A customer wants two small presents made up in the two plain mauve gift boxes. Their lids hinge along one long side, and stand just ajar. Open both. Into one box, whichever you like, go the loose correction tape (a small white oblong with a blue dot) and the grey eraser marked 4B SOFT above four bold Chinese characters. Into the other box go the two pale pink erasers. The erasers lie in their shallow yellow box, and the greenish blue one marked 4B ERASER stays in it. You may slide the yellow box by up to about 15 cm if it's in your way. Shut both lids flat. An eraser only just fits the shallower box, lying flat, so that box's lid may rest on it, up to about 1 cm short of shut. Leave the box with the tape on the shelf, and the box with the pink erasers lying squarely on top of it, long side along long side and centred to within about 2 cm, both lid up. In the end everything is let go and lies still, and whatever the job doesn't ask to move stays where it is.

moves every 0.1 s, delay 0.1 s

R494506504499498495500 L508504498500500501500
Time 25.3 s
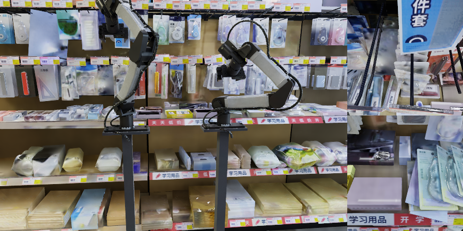C513 R570527593495553584600497508093 L428480595489556582599504511094

R488512508497497490500 L517508496499500502500
R482521513496495483495 L522516493499500503500
R477525516496493478495 L521518489500498504500
R477525516497492476490 L515523486501496505500
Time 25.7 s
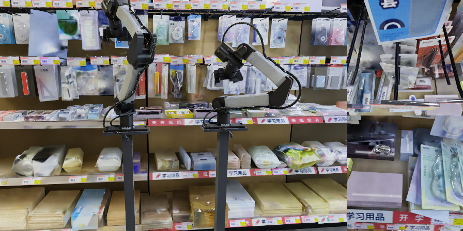C513 R565534595498558581598485513089 L436487594494559580600505504094

R480522516499493476490 L511527487501495504500
R488512512501495483491 L500518494501493503500
R489511511502495484490 L496519495501493502500
R490512510503495483492 L495521494502493502500
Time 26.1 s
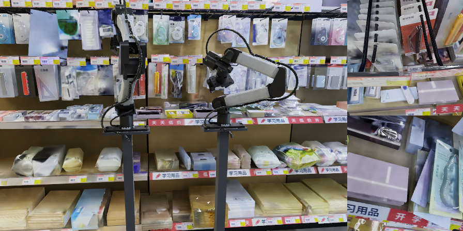C513 R559540598503561579592468522075 L442496589494561579600508501094

R492512509503496483500 L499521493502496502500
R492514508502495481493 L502524492502499503500
R494513509504497482495 L500525494502498503500
R496511508504497485500 L498522496502497503500
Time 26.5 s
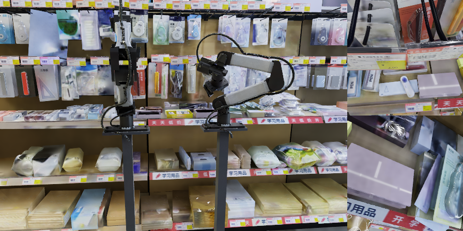C513 R555546600508562578584453529066 L445507586496564577600509498094

R495512507504495482492 L497523496502498503500
R494512508504494480495 L494524496503496504500
R494515508504492476490 L495532496502498504500
R494516508504491474491 L499534496501501505500
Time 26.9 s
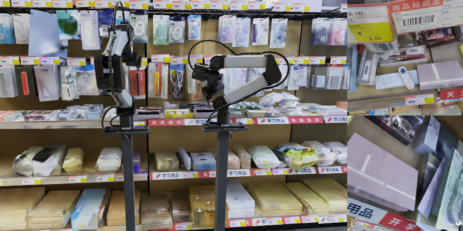C513 R552552601514560579571439534058 L446518583497566575599513493094

R494513507505490475490 L497534499501500506500
R494511507506490476491 L496535500501500507500
R497505506506493482494 L494522502502497506500
R498503506506493483490 L494522504503496506500
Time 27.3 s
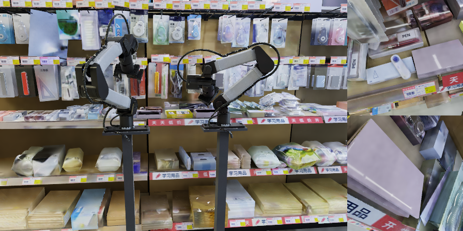C513 R549559602519556580552425540045 L448531582500569572597518483094

R497502506506493482492 L495526505502496507500
R498502505506493482495 L493527504501495507500
R498503505506492480500 L495528505501494508500
R497502506506492480500 L499525508502493507500
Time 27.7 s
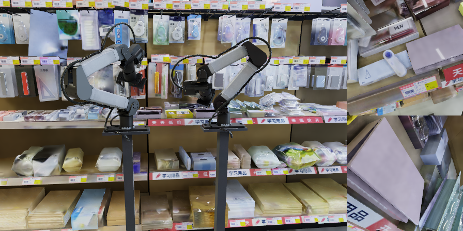C513 R547561602522552583539418542038 L449540583497571571595524480094

R498501505506493482500 L502522507501495506500
R497501505506493482500 L502518509501493506500
R496499505506493484500 L503512510503492504500
R497499505505493485500 L507510511504495503500
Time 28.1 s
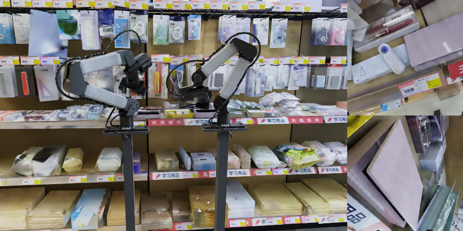C513 R544564603525547585522412542038 L452548584493573568593530478094

R497497505505493486500 L507509510503495502500
R499496504505495489500 L503503509504495501500
R499496504505495488500 L503501508504495500500
R498496504505495488500 L503501507504496501500
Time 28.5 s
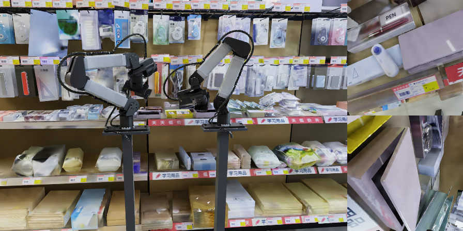C513 R543565603525544586515410542038 L455551586490573568593532479094

R497497504505494487500 L504502507504496501500
R495496504505494487500 L504502507503496502500
R494496504505494487500 L503501507503496502500
R494495504505494489500 L503501507503496502500
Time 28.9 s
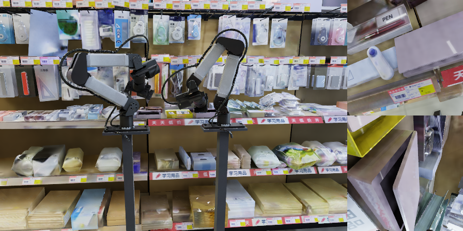C513 R542567604527541587504409541038 L458552587489573567593532480094

R495493503505495492500 L501499506504497501500
R496491503504496494500 L499498504504497501500
R498491503504497495500 L496498503504498501500
R499491503504497495500 L495498503503498502500
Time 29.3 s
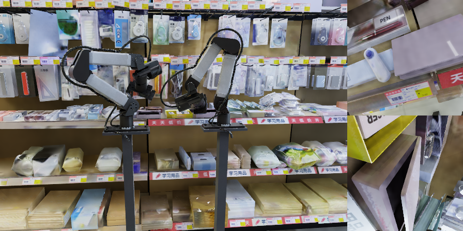C513 R541568604526539588500409541038 L459552587489573568593532481094

R500491503504498495500 L495499503503498502500
R500491503504498495500 L495498503503498502500
R501491502503498495500 L495498503503498502500
R501491502503498495500 L495499503503498502500
R501491502504498495500 L495498503503498502500
R501491502504498495500 L495499502503498502500
R501491502503498495500 L494499502503498503500
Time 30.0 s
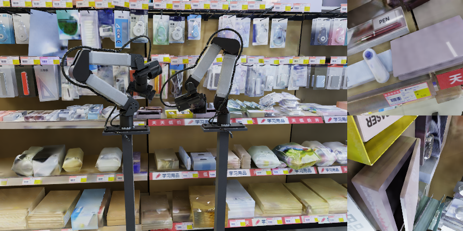C513 R540568604526539588500408540038 L459552588489573568593531481094

R501491503503498495500 L494499502503498503500
R501491503503498495500 L494499502503498503500
R499491508505498494500 L494499502503498503500
R497491513507498494500 L494499502503498503500
R497490514507498495500 L495500503503500506500
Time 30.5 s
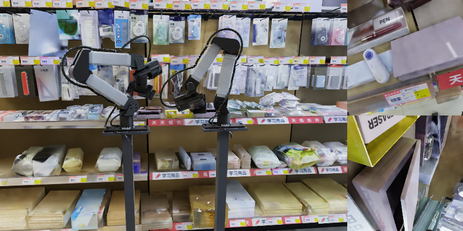C513 R540568605526538589500408540038 L459552588489572568593531482094

R498490513506498496500 L496501503503502510500
R500492513505498495500 L497502504503504513500
R502493515505498495500 L498502505503506515500
R504494515504498493500 L499502505503506515495
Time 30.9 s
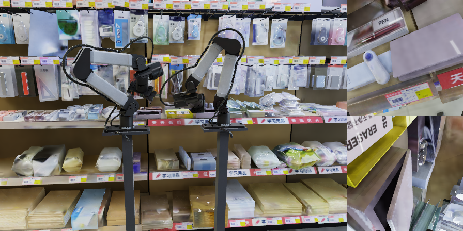C513 R538567608525537589502407538038 L460553588487572568591536479094

R503494515504498493500 L500502506504506516495
R501489512504498494500 L501502506504507516491
R501485509504499495500 L500502507504506516493
R503480507505500497500 L500501507504506515491
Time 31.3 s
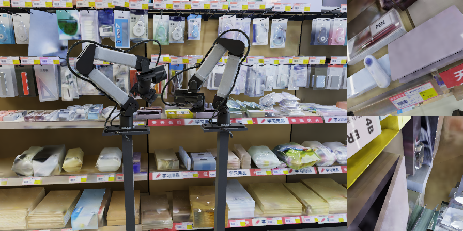C513 R538566612525536590502407537038 L462555589483570569582549471083

R505476507505502499500 L501501507505507515494
R504471513507505504500 L502501507505507515491
R503467518508506509500 L502501507505507515494
R502470523508506511500 L502500507505507515491
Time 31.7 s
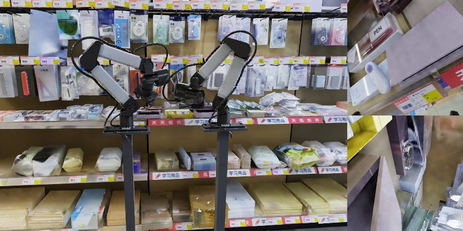C513 R539560615526535590509406534038 L464557590479567571574558466072

R499476526506505513500 L502501507504508515494
R496484530506504512500 L501500507504508515491
R493490533505503512500 L502500507504508515494
R492494533506502513500 L502500507505508516491
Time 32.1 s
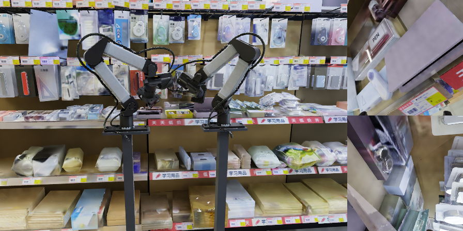C513 R541554624530533590526407526038 L466558591476565572562567460061

R492498531507501513500 L502501506505508516494
R493498510505501514500 L502500506505508515491
R495497490502502516500 L502500507505507515493
R498498477499503519500 L502500507505507515491
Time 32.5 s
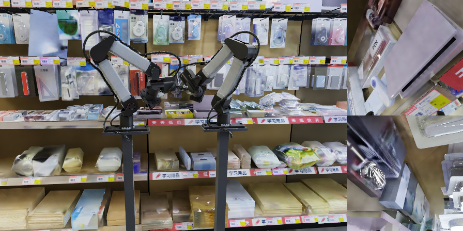C513 R540554629528532590537410521038 L468560592475561575550574456049

R502502473497506521500 L502500507504508516494
R505507478495508522500 L502500506504508516493
R506512482493509523500 L503499506505508516495
R506513485492509524500 L503500506505508516494
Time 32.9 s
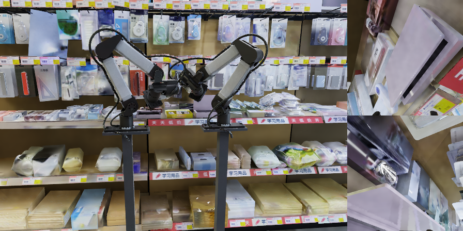C513 R540553623524539589554419521038 L470562593473559576539579453041

R504511487492508525500 L503499506505508516500
R502510488493508526500 L502499507504508515500
R501510489493508526500 L502499507504509516500
R501512489492508526500 L502500507504509516500
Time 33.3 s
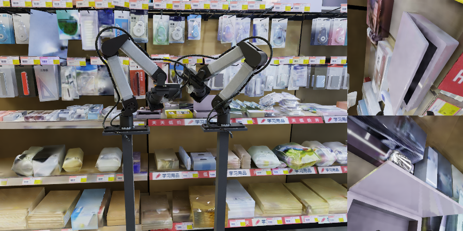C513 R541556619520550585573435521038 L472563594472555579526583451037

R502514488492508525500 L502500506504509517500
R502515488492507524500 L502500507504508515500
R502516488492506521500 L501500508505507513500
R502516489492505517500 L500500509505505511500
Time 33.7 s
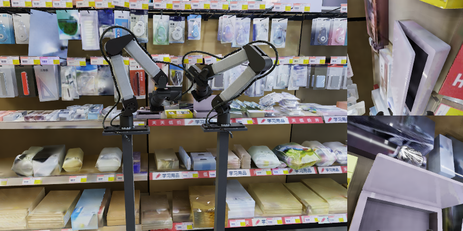C513 R542558617510558581590461517038 L475565596473551581510586449037

R501515489492505516500 L500500509504504510500
R501516489492504515500 L499500510504504510500
R502515489493505515500 L498500510504503509500
R502512492494503511500 L496499508504502508500
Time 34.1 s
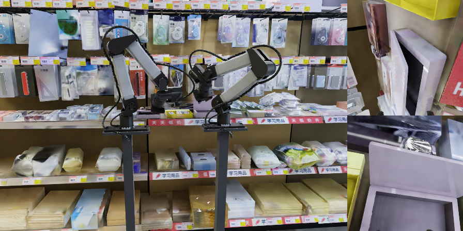C513 R542560615503563578596477515038 L476567598474549583503586450037

R501510494495502506500 L497497505504501506500
R501508495496501502500 L496496504504501505500
R501507496497501501500 L494496503504500505500
R502506496 L494496503504500505500
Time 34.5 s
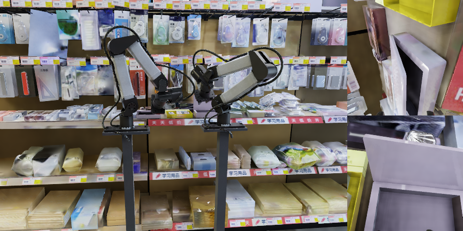C513 R542561614501565576598483514038 L477567598474548584500587450037

R503506497 L493496502503499504500
R502506497 L493496502503499504500
R502506497 L493496502503499504500
R502506497 L493496502503499504500
R503506497 L493496502503499504500
R503506497 L493496502503499504500
R503506497 L493496502503499504500
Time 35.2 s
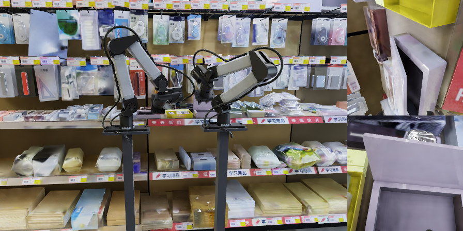C513 R542561614500565576598484513038 L477567598474548584500587450037

R502506497 L493497502503499504500
R502506497 L494498501502500504500
R502506497 L496499500501500503500
R503506497 L498499500
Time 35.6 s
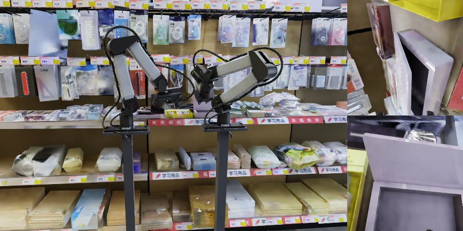C513 R542561614500565576598484513038 L476566599473546585498588452037

R503506497
R503505497
R502504498
R502504498
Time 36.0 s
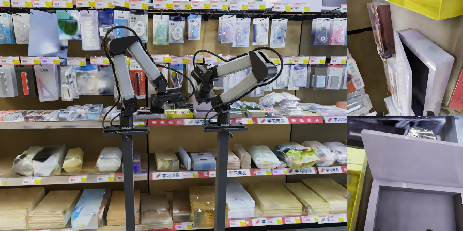C513 R542561614501565576598483513038 L475566599473545585498588453037

R501503498
R501503498
R502503498
R502503498
R502503498
R501503498
R502503498
R502503498
R502503498 L500500503500499499500
R501503498 L498501506
R501503498 L498501508
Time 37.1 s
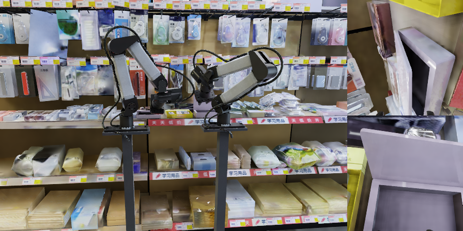C513 R542561614501565576598483513038 L475566599471545585497588452037

R502503498 L500502508
R502503499 L501503509499501497500
R502503499 L502504511499501497500
R501503498 L502504513499502496500
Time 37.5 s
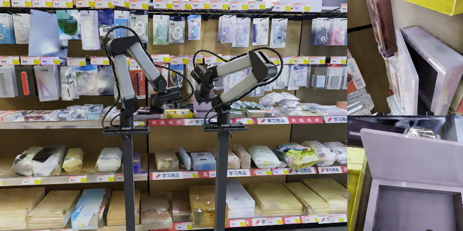C513 R542561614501565576598484513038 L474566602469544584497588452037

R501503498 L505504513499503496500
R501503498 L506499510499503495500
R502503499 L508493507499502494500
R502503499 L507486507501500490500
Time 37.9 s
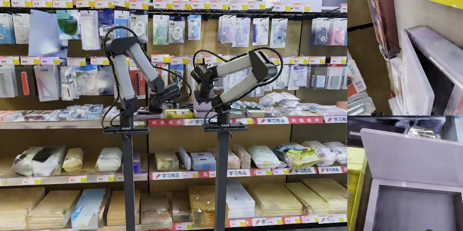C513 R542561614501565576598484513038 L472566606469544584497588453037

R502503498 L505480509502498488500
R501503498 L505474518505496482500
R501503498 L505471524507494478500
R502503499 L505476531508494477500
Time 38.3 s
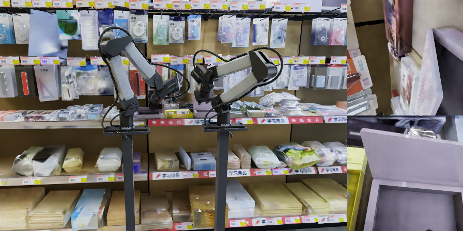C513 R542561614501565576598484513038 L470560609468543584509590457037

R502503499 L507480535509495476500
R502503498 L509486536509496476500
R501503498 L511490536510497476500
R501503498 L515492516509496476500
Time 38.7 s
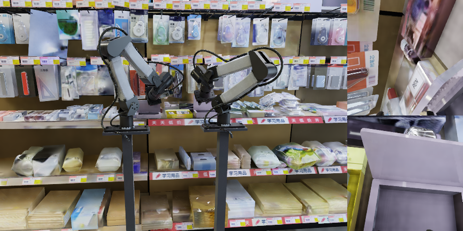C513 R542561614501565576598484513038 L467557617465543583526590464037

R502503499 L518492496509494476500
R502503499 L516491484509492474500
R502503498 L509493479508488473500
R501503498 L493496484508484473500
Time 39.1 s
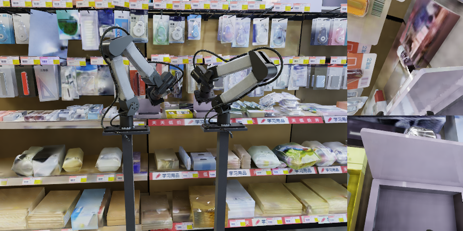C513 R542561614501566576598484513038 L470558615468545584546584472037

R501503498 L485499488507482473500
R502503499 L481502492507482473500
R502503499 L480504493507482473500
R492503500499501501500 L478508493506483474500
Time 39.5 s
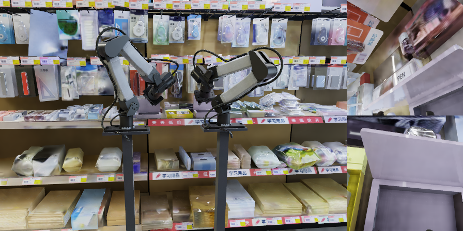C513 R542561614501566576598484513038 L465557612463546581567573488037

R481503501499501503500 L479512492504484474500
R467503504499503507500 L482513492503486474500
R459498510501507512500 L485513493503487475500
R462490514504509514500 L490512494502491479500
